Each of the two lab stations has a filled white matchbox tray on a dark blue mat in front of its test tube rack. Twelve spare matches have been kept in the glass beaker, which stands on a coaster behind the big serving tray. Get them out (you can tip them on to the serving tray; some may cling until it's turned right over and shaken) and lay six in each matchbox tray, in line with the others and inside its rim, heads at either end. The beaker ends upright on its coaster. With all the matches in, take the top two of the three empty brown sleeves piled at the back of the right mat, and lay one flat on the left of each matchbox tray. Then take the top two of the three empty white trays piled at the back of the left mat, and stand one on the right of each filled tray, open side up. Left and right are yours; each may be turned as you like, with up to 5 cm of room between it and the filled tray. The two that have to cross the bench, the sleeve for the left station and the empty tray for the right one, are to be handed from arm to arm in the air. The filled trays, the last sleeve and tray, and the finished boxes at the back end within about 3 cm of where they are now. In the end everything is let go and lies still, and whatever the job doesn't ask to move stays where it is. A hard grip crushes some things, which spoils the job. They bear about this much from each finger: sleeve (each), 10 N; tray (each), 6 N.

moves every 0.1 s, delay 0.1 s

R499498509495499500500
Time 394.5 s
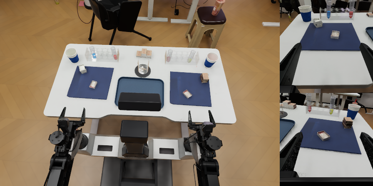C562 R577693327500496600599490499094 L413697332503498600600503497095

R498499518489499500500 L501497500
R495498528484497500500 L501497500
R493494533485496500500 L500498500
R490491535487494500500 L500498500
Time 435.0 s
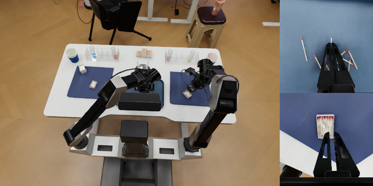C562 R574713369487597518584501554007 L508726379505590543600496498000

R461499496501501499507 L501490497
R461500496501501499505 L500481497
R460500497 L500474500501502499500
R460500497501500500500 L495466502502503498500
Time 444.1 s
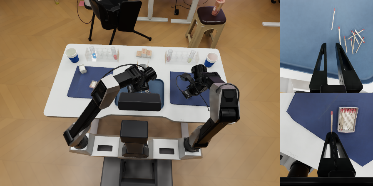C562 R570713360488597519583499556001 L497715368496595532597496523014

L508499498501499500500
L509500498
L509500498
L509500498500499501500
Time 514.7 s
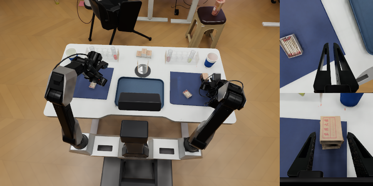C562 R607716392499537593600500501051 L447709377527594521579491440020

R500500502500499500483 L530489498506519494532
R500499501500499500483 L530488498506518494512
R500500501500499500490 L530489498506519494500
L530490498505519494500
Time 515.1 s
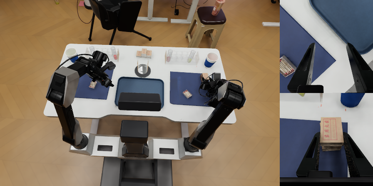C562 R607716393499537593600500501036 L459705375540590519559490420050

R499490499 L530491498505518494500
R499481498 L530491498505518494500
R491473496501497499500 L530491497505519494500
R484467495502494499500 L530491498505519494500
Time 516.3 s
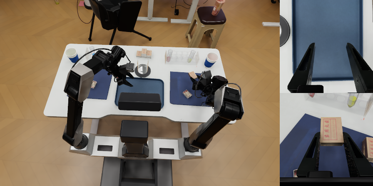C562 R580705387464537586592500539036 L491696372566575492490499401050

R462499490500485499500
R461498491500485500500
R461498491500485500500
R462498490501484500500
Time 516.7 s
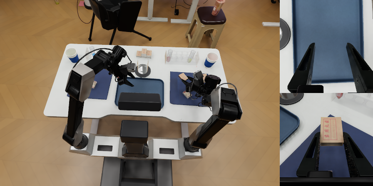C562 R565706384448538576583501556036 L491696372566575492490499401050

R462496491501484500500
R463497491500485500500
R462498491501485500500
R462498491501485500500
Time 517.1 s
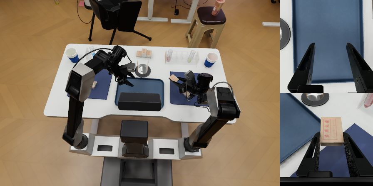C562 R550704381433537565570500572036 L491696372566575492490499401050

R462499491500485500500
R462500491500485500500
R462500491500484500500
R462500491500484500500
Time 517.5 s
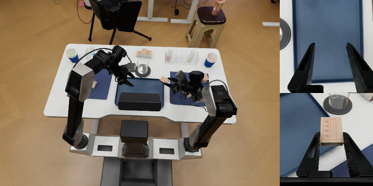C562 R535704378422537550554500584036 L491696371566575492490499401050

R462500491500485500500
R462500490500485500500
R462500490500485500500
R464499492500485500500
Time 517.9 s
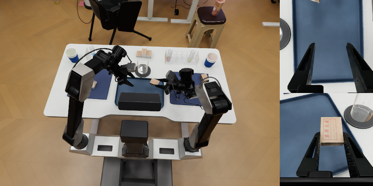C562 R521703375413537533536500593036 L491696371566575492490499401050

R476500495500490500500
R481500496500492500500
R481500495500492500500
R480500495500492500500
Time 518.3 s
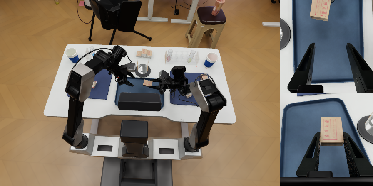C562 R512703373410537522524500597036 L491696371566575492490499401050

R484500496500494500500
R490500497500496500500
R492500498500496500500
R492500498500496500500
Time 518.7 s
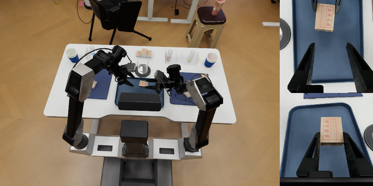C562 R507703372409537516517500598036 L491696371566575492490499401050

R492500498500497500500
R492501497500497500500
R492501497500496500500
R492501498500496500500
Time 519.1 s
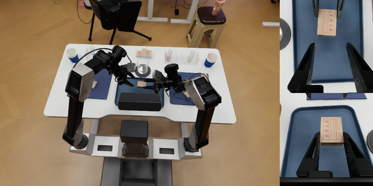C562 R504703371408537513513499599036 L491696371566575492490499401050

R494500499
R497500499
hold
hold
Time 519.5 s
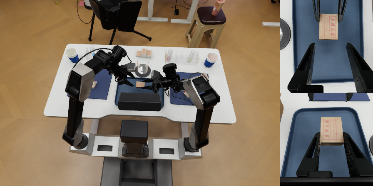C562 R503703371408537511512499599036 L491696371566575492490499401050

hold
L505507500
L510513501500501500500
L509513500
L507513501
L506512501
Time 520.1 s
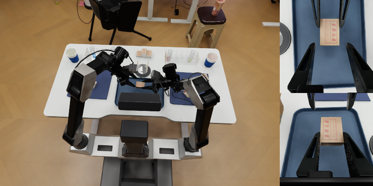C562 R503703371408537511511499599036 L495699372567574492489500401050

L506511500499501500500
L505510500
L504509500
L505509500
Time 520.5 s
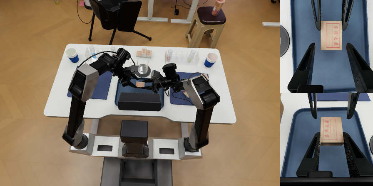C562 R503703371408537511511499599036 L497701372567574492488500401050

L505509499
L505508499
L502506499
L501504500
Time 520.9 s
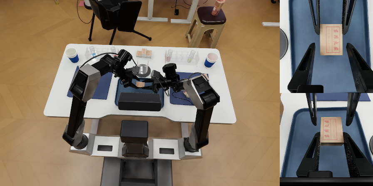C562 R503703371408537511511499599036 L498703371567574491487500401050

L500503501500500501484
L500503501500500501484
L500503501499500501490
L500503500
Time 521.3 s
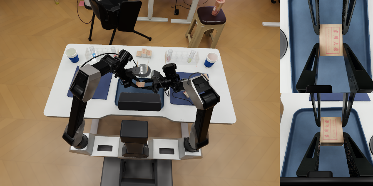C562 R503703371408537511511500599036 L498704371566574491487499401036

L499503500
L499502500
hold
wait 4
R500500500500500500516
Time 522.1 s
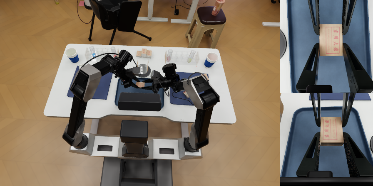C562 R503704371408537511511500599036 L498704371566574491487499401036

R500500500500500500516
R500500501500500500510
hold
hold
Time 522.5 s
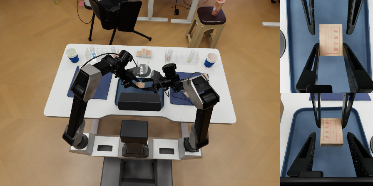C562 R503703371408537510511500599051 L498705371566575491487499401036

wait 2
R510500499
R519499499
R531498500499502499500 L491499501
R536497502499503499500 L481499502
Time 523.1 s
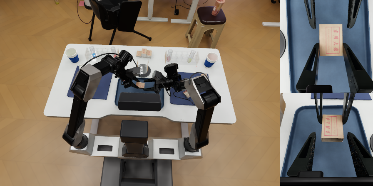C562 R508703370408537509510499600051 L498704371566575491487499401036

R539498504496509497500 L469500504500497500500
R539500507493514495500 L464501504500494500500
R538501507493516494500 L461502504500488500500
R537501509493517494500 L462502504500483499500
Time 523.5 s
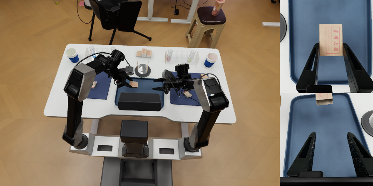C562 R523703372412543520524505597051 L485705373566575496495499400036

R538502509493517494500 L461504503500481499500
R538501509493516494500 L461505503500482500500
R538502509493516494500 L461505503500482501500
R537501510494517494500 L461505504500481501500
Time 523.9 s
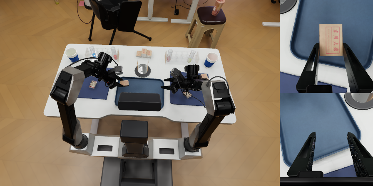C562 R539705375424555535548512587051 L469707376565575515523499403036

R538500510494517494500 L461505504500481500500
R538500509494516494500 L461505503500481500500
R538500510493517494500 L461505503500481500500
R537500510493517494500 L461504503501481500500
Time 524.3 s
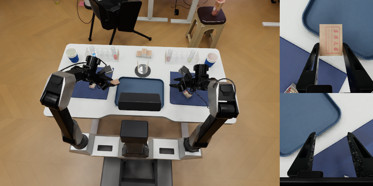C562 R554706378438565544567515573051 L455708378559575531548499412036

R537500510494516494500 L461505504501481500500
R537500510494516494500 L461505504500481500500
R538501510494517494500 L461505504500481500500
R538501509493516494500 L461505504500481500500
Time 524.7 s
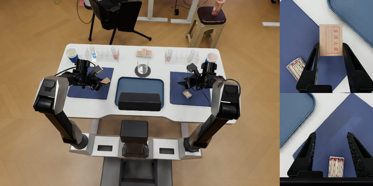C562 R567706381452572550581514557051 L442710380550575544566499425036

R538502509493516494500 L461505503500481500500
R538503510493517494500 L461505503500481501500
R537503509493517494500 L461504503500481501500
R537503509493516494500 L461504503500481500500
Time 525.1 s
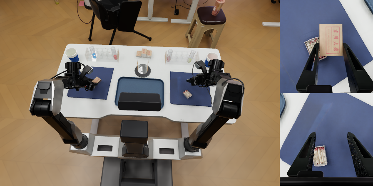C562 R581707384470580552593511536051 L427712382537575555583499445036

R537503510493516494500 L461505504501481500500
R536503509493515495500 L463505503500482500500
R523502506496510497500 L476503501500489500500
R520502505497509497500 L483502501500492500500
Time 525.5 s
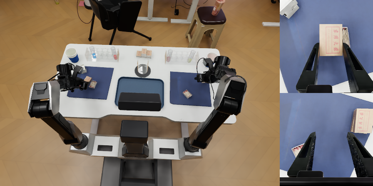C562 R594707387485586549598506518051 L414713383524575562593500464036

R519503504496509497500 L486503501500493500500
R519503505496508497500 L486503501500493500500
R517503504496507498500 L488502501500494500500
R510502502498504499500 L493502501500497500500
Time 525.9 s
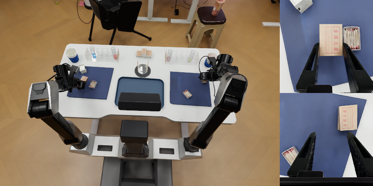C562 R600708388494588546600503508051 L410713384519574564596500472036

R509501502498504499500 L497502501
R508501501498504498500 L498502500
R509502502498504499500 L499502500
R509503501498504499500
